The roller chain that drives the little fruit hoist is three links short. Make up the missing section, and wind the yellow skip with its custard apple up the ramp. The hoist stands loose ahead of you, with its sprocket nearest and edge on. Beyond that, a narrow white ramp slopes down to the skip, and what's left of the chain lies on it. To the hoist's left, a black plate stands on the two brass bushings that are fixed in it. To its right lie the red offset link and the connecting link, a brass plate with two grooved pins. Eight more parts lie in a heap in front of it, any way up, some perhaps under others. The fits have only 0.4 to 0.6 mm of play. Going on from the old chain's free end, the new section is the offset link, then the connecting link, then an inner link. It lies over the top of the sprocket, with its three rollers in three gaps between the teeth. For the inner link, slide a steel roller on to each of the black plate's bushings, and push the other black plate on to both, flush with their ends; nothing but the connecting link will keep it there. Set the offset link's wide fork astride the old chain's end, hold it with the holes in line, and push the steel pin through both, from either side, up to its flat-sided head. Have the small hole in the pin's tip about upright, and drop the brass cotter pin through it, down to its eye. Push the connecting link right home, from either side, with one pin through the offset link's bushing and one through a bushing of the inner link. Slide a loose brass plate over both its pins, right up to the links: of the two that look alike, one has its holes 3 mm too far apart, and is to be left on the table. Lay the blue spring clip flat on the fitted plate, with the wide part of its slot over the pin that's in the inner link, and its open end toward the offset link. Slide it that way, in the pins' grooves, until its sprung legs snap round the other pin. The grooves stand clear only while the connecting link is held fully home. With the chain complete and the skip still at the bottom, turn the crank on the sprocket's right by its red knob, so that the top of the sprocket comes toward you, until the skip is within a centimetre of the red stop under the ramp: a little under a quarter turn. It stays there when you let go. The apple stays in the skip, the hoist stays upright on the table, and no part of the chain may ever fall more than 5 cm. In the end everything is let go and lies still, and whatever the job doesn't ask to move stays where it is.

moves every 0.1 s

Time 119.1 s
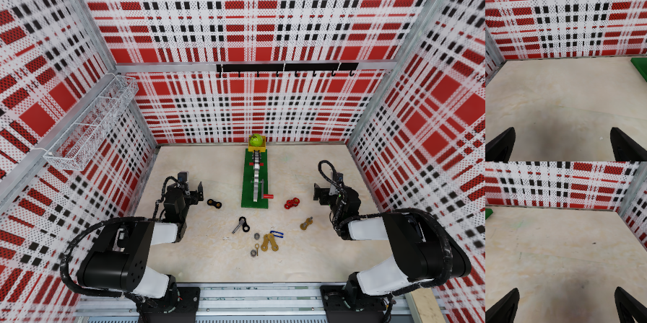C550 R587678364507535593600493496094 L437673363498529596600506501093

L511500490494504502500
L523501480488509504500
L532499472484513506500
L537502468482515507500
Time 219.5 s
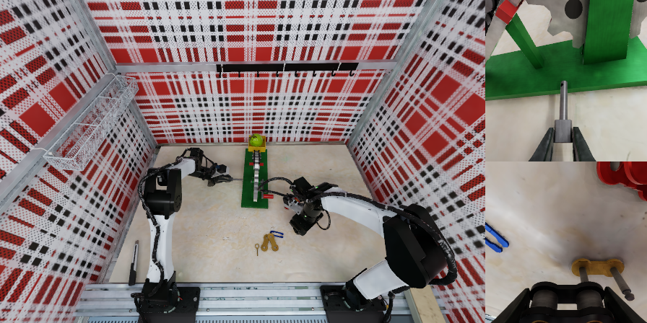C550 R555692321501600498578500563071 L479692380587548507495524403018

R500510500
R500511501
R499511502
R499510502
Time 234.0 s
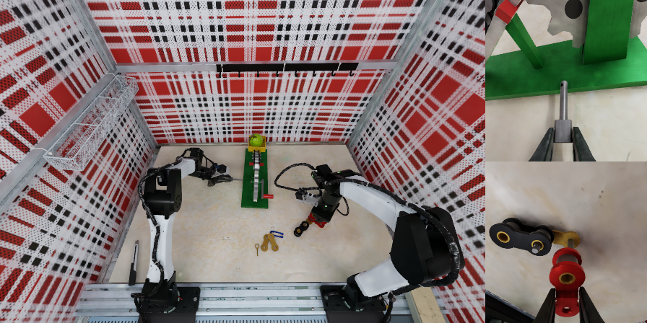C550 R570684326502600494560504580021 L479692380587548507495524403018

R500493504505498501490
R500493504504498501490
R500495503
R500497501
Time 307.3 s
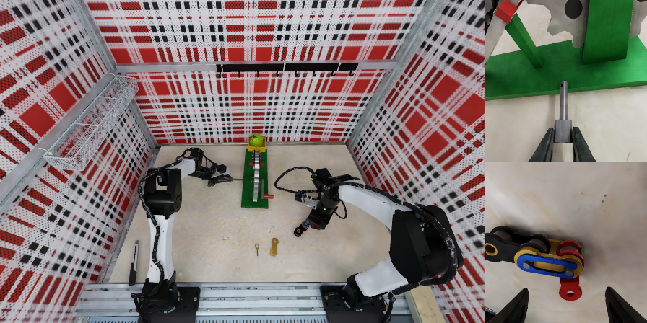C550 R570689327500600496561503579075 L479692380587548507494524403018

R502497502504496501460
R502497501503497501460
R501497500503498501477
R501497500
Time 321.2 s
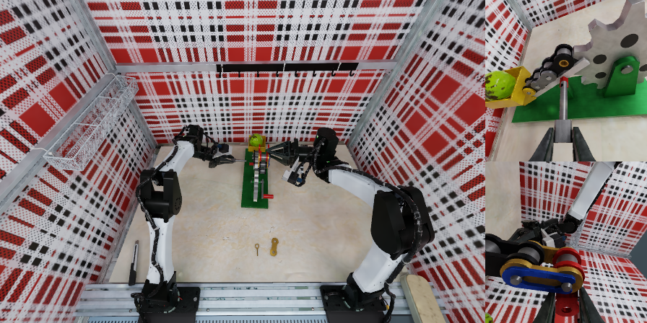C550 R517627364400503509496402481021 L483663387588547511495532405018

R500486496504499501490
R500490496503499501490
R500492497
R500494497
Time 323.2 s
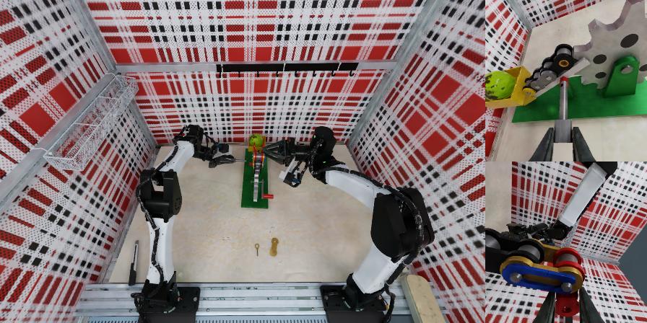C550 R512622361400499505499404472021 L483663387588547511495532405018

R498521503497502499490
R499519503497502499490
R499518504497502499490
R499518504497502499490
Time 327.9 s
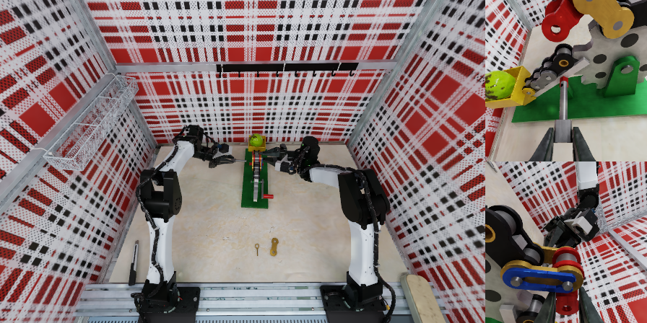C550 R512648378400499505503410544021 L483663387588547511495532405018

R503519511492502500490
R503517510493502499490
R503515508493502499490
R503513506493502499490
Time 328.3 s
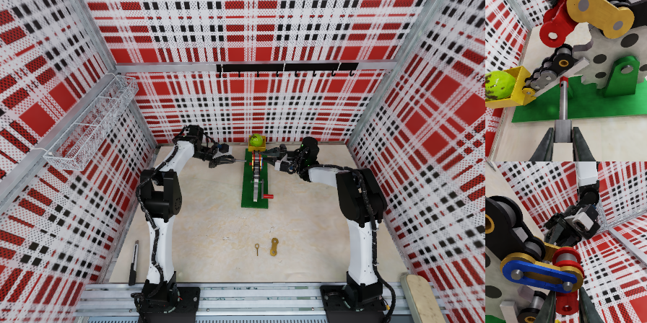C550 R512649379400499505503411545021 L483663387588547511495532405018

R503513506493502499490
R503513506494502499490
R503513506494502499490
R503513505494502499490
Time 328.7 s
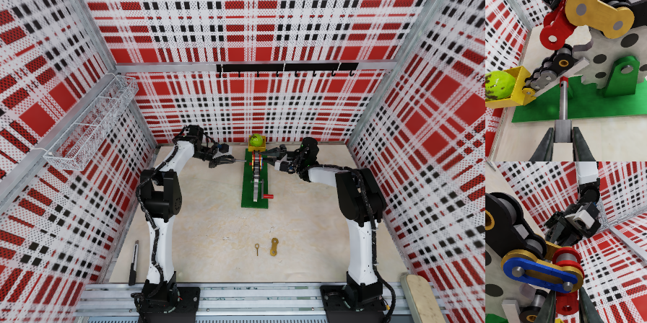C550 R512650380400499506503412547021 L483663387588547511495532405018

R502510504495501499490
R502506502496501499490
R501503500
hold
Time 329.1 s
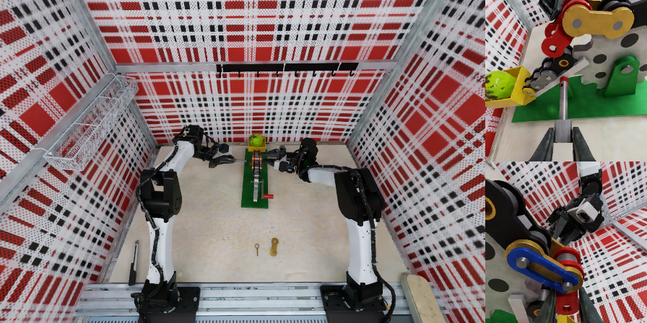C550 R513652381400500507503414551021 L483663387588547511495532405018

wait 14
R500498499
R500498500
R500498500
R499499500
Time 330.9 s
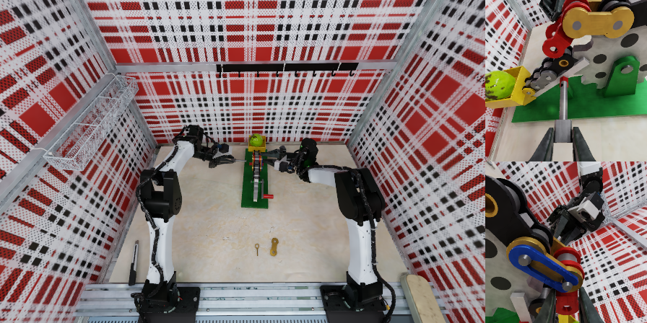C550 R513653381400501508503414551021 L483663387588547511495532405018

R499501500
R499502500
R498504501
R498505501500500499490
R498507501
R498507501
R499507501
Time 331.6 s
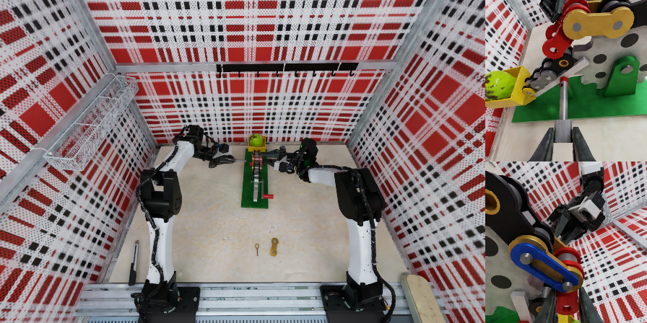C550 R513653381400501508503413550021 L483663387588547511495532405018

R499506501
R500506501
R500507501
R501507501
R501507500
R501507500
R501507500
R501507500
R500508499
R500507499
R500507499
R500507499
R500507499
R500506499
R500506499
R500506499
R500506499
R500506499
R500506499
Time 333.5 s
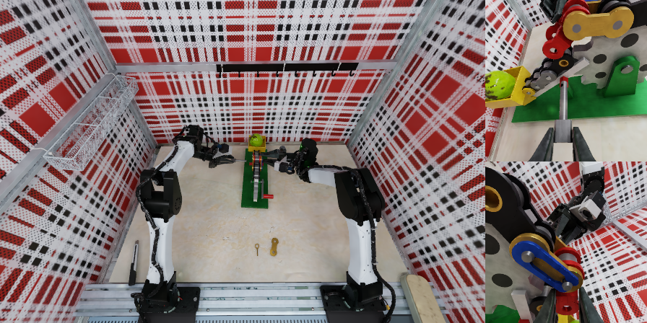C550 R513654381400501508503413549021 L483663387588547511495532405018

R500505499
R500505499
R500505499
R500505499
R499505499
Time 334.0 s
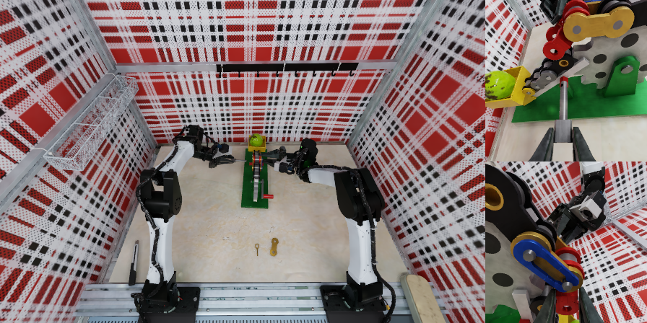C550 R513655381400501508503414550021 L483663387588547511495532405018

R499504499
R499494499
R498483501505501501490
R498483501505501501490
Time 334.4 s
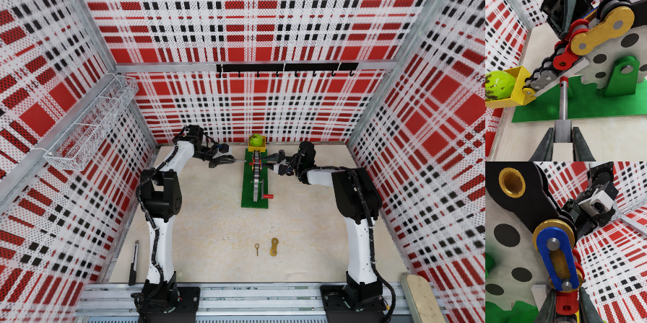C550 R513659381400503507501416555021 L483663387588547511495532405018

R498483502505501501490
R499483502505501501490
R499483502505501501490
R498483503505501501490
R498483503505501501490
R497483503505502501490
R497484503505502501490
R497483503505501501490
R496484503505501501490
R495484503505502501490
R495484503505502502490
R495484503505502502490
R495484503505502501490
R495484503505502501490
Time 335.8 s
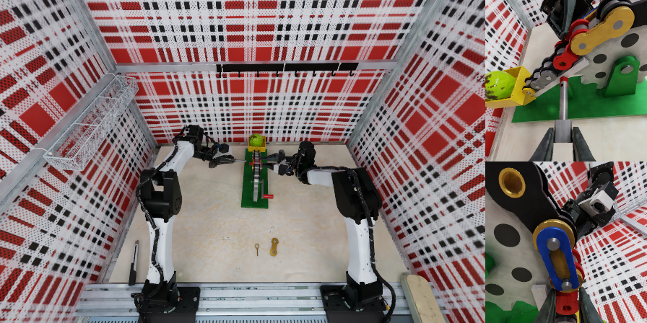C550 R513659381400503507501417555021 L483663387588547511495532405018

R495484503505502501490
R496484503505502501490
R496485503505501501490
R496486502504501501490
R496489501504501501490
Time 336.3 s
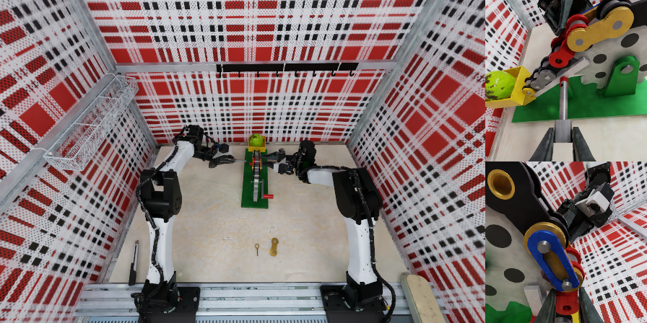C550 R513658381400503508502416554021 L483663387588547511495532405018

R496492500
R496494500
R496495499
R496496499
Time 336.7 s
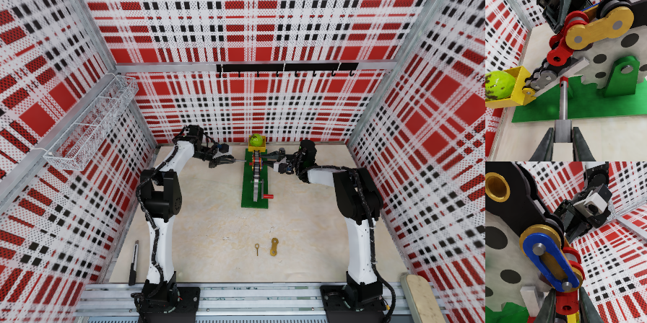C550 R513657382400502508502415553021 L483663387588547511495532405018

R497498498499499501490
R497500498497499501490
R498502498495500501490
R499504498495500501490
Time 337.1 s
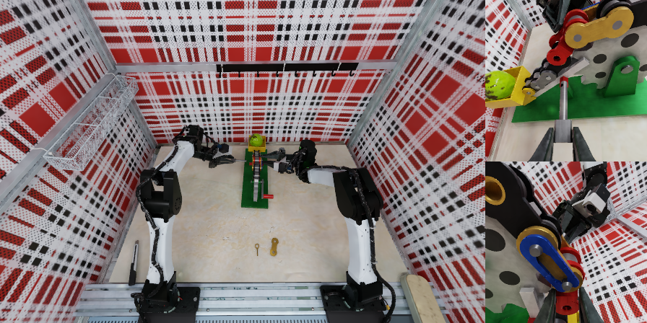C550 R513656382400502508503416555021 L483663387588547511495532405018

R499506497494500501490
R500508497493500501490
R500511496494500501490
R500514496495500500490
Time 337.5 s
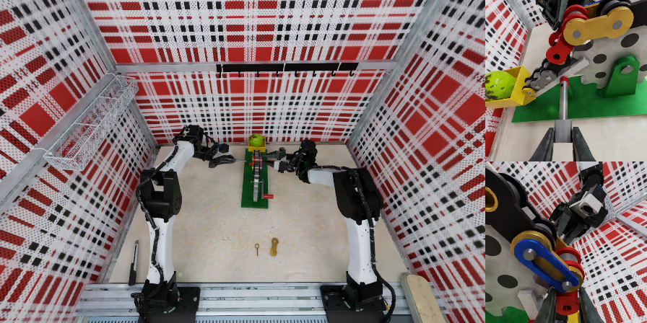C550 R513655381400501508504418558021 L483663387588547511495532405018

R500517496497500500490
R500519495499500499490
R500521495502500499490
R500523495505500498490
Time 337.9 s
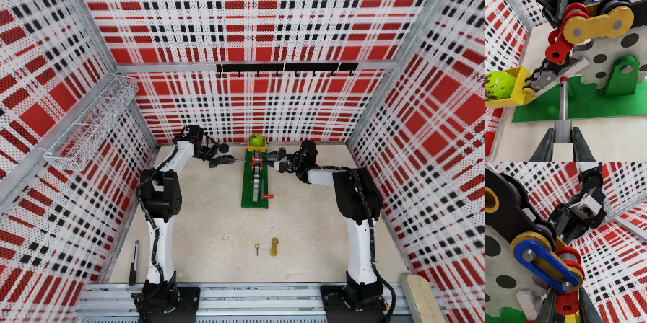C550 R513655381400500508504416554021 L483663387588547511495532405018

R500523495503499498490
R500523496
R500523496
R500524496496500498490
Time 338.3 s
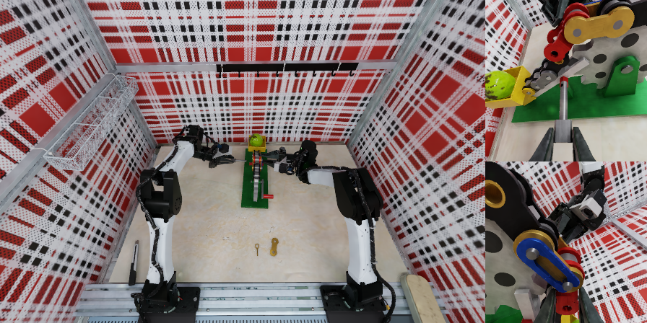C550 R513655381400500509504413550021 L483663387588547511495532405018

R500524496496500498490
R500524496495500498490
R500522496495499499490
R500519496495499499490
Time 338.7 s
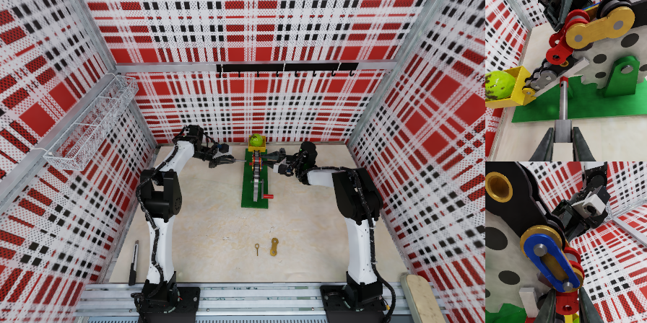C550 R513656381401500510505413550021 L483663387588547511495532405018

R500516496496498499490
R500515496496498499490
R500514497496498499490
R500511497497498499490
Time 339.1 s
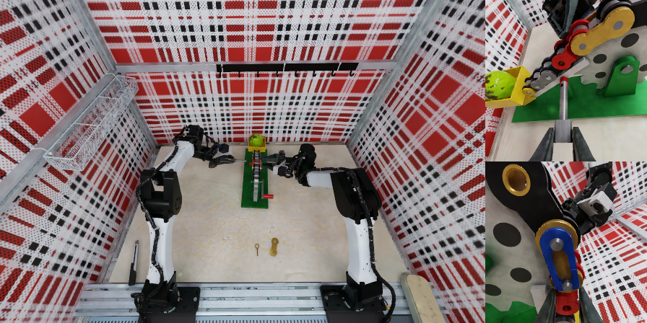C550 R513660380400501509504415552021 L483663387588547511495532405018

R500504499
hold
hold
hold
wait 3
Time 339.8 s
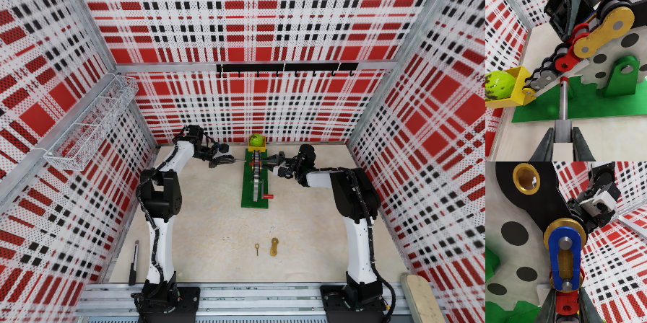C550 R513661380400502509503415552021 L483663387588547511495532405018

hold
R503499500 L505500500
R506500500 L509499500
R506500500 L512498500
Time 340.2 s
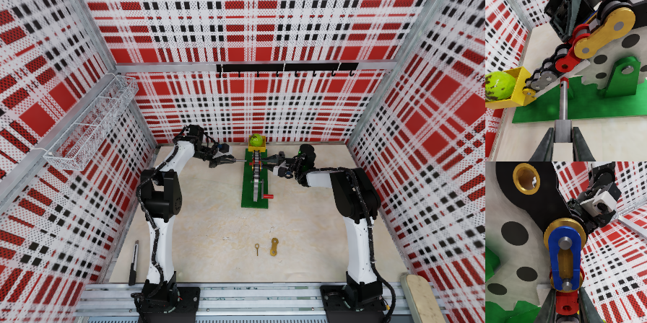C550 R513661380400502508503415552021 L484663387588547511494532406017

R505500500 L514498499
R505500500 L512499499
R505500500 L510499500
R505500500 L508500500
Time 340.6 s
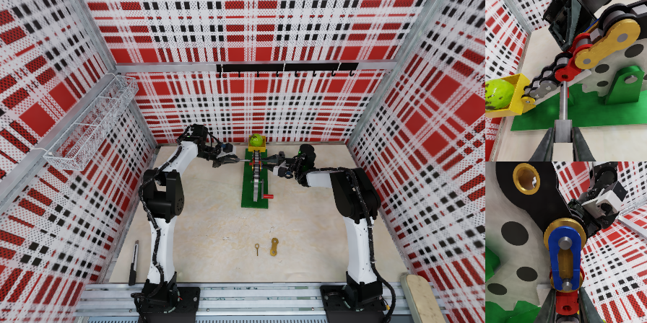C550 R513661380400502508503415552021 L488663387588546510494533406018

R505500500501500500490 L505501500
R504500500 L503501499
R503500500
R502500500502500500490
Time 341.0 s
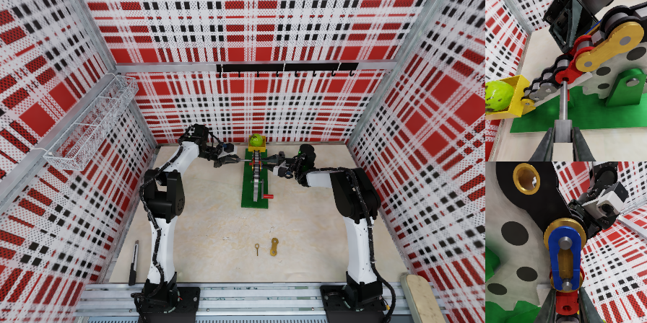C550 R513661380400502508503415552021 L489663387588546510494532406018

R501500500
R500500500503500500490
hold
L501496500
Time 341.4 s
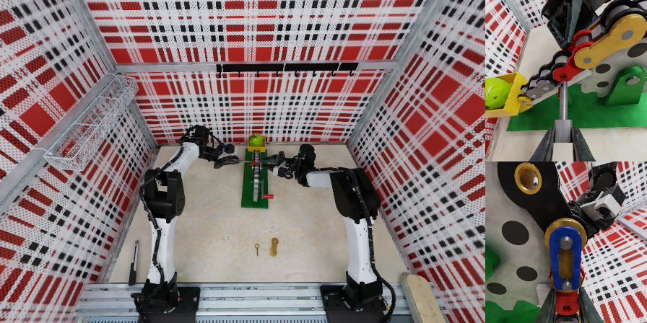C550 R513661380400502508503414551021 L489664386588547510494531405018

L500494500
L500493500
L500493500
L500493500
